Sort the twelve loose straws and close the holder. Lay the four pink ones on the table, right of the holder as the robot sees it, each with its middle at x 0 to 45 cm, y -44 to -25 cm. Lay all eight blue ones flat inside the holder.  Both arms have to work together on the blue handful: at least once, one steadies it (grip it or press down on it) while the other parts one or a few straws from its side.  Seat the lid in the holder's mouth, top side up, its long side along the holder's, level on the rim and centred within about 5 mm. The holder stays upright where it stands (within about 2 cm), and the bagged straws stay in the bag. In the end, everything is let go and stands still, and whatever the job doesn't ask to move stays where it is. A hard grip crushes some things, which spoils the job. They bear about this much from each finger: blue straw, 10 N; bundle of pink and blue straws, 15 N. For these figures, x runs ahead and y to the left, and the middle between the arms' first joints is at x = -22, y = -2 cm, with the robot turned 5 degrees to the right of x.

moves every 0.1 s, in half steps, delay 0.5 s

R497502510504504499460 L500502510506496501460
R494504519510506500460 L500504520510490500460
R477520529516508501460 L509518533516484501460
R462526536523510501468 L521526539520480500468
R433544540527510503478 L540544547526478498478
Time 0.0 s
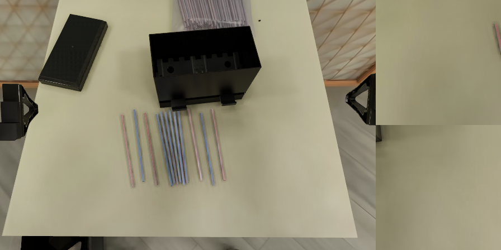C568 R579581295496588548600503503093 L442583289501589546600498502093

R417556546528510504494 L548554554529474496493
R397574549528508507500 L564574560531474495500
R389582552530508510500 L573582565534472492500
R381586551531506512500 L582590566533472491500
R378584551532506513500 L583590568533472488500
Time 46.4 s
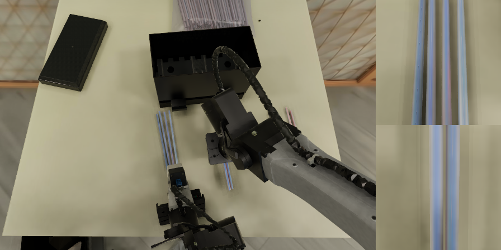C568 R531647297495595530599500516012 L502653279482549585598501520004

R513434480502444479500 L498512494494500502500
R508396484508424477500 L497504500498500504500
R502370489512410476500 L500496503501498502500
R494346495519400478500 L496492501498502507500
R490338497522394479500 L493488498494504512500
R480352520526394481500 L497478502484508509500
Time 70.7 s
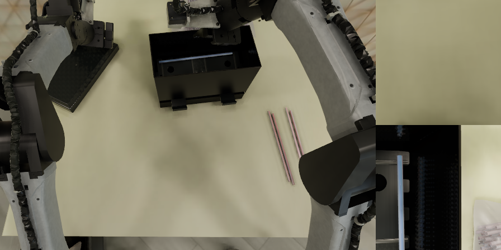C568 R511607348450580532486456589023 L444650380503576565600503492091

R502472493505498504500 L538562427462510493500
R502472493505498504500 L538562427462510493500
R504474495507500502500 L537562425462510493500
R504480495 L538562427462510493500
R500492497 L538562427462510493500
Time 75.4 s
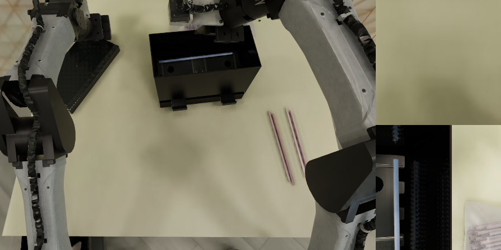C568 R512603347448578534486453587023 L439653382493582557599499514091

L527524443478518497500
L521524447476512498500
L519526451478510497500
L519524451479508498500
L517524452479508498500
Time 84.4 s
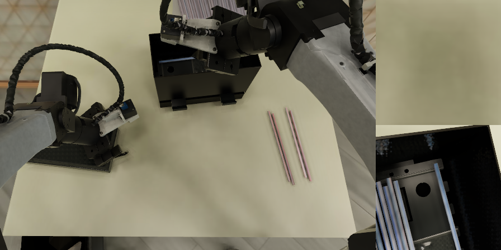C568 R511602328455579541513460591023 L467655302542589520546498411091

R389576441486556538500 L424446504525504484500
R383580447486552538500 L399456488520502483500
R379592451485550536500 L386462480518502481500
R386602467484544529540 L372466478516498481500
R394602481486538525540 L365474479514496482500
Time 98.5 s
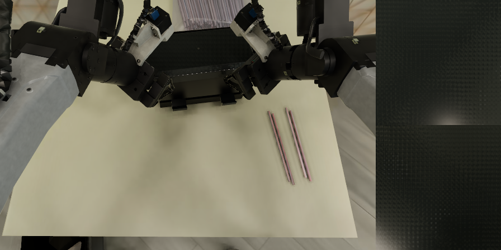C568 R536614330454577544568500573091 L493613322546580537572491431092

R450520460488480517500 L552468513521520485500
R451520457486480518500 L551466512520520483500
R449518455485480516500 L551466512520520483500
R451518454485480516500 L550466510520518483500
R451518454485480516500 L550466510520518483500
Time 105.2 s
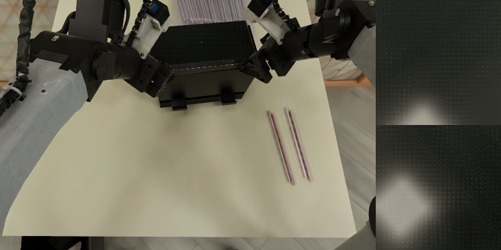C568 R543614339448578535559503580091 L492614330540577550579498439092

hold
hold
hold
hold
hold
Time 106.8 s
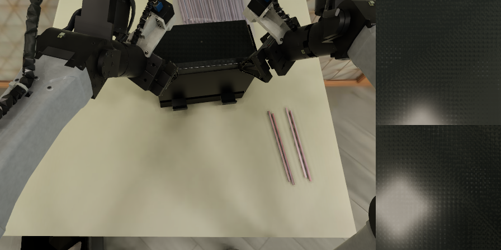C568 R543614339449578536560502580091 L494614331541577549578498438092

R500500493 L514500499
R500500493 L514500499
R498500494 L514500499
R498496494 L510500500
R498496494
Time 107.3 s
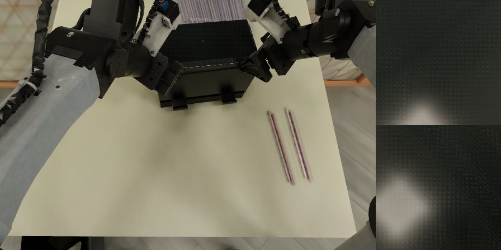C568 R543614339449578536560501580091 L496614331539577550580499439092

R498496494 L498498504
R498496494 L498498504
R499498496 L498498504
R499502496
R499502496
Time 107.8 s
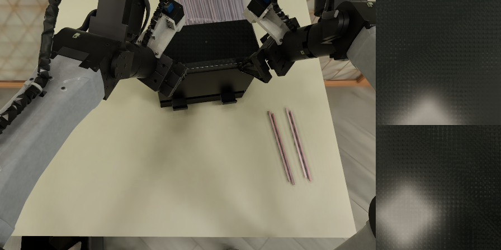C568 R543615339449578536560502580091 L498615330540578549579498439092

R499502496
hold
hold
hold
hold
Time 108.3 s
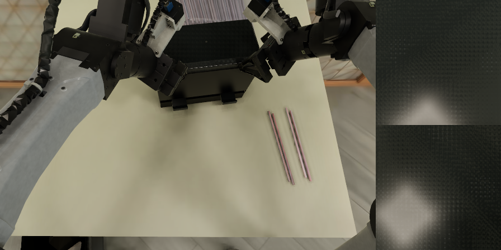C568 R543614339449578537560501580091 L498614331540577550580498439092

hold
R504496489498494501500 L493500490
R509494478498490501500 L486498481
R522470469508484507500 L471482467502500499500
R536446468518480514500 L460466453506500495500
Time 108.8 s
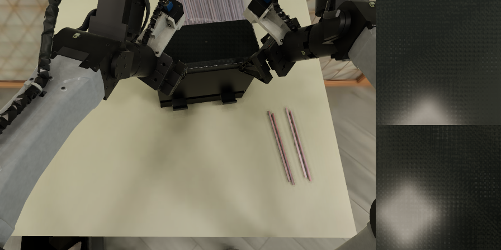C568 R543614339449578536560502580091 L498614331540577550580498439092

R564434455535482534500 L453438443524502485500
R580434443547484550500 L454424437540506473500
R584460438543490551500 L455432426548508467500
R576470448538496544500 L456442421553512463500
R553486468524498529500 L460460425546510468500
R537500480512502516500 L464474432538508474500
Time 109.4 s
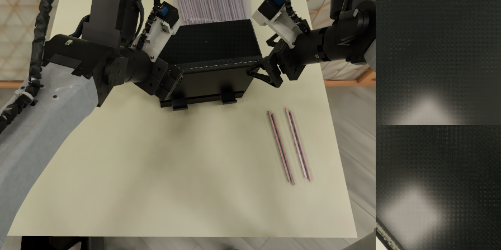C568 R547610334443574535555502584091 L495613327539577551580498440092

R515498494509500508500 L476486451525506484500
R506498498505498504500 L481498462514502489500
R501496502506498501500 L493500478508504494500
R502496503 L498502484505504496500
R504498502 L502498489503504498500
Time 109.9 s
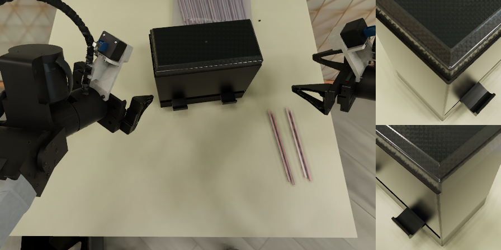C568 R566605322429550549558503581091 L481606312549555568582498442092

R504498502 L502500489
L503500488
L502500489
L503500490
L501500494
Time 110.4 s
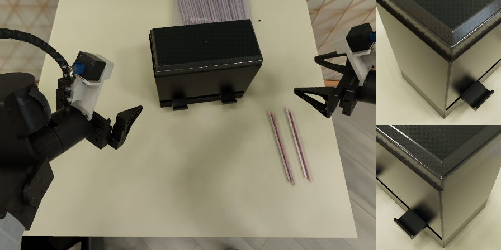C568 R567605322427548549557503582091 L478606307551547572582498443092

hold
hold
hold
hold
hold
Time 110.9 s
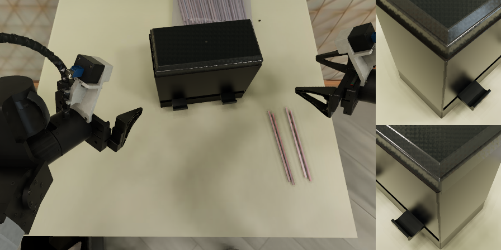C568 R567605322427547550557502582091 L478606306552546572581498442092

hold
hold
hold
hold
hold
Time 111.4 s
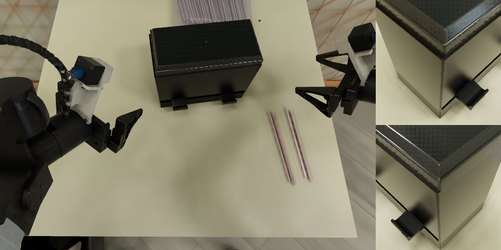C568 R567605322427547550557501582091 L478606306553546571581498441092

hold
hold
hold
hold
hold
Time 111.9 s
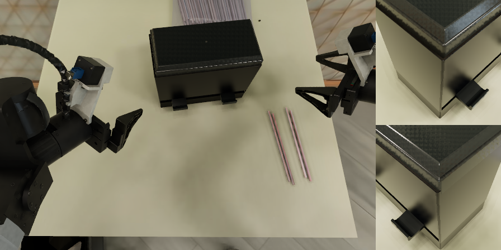C568 R567605322427547550557502582091 L478606306553546571581498441092

done
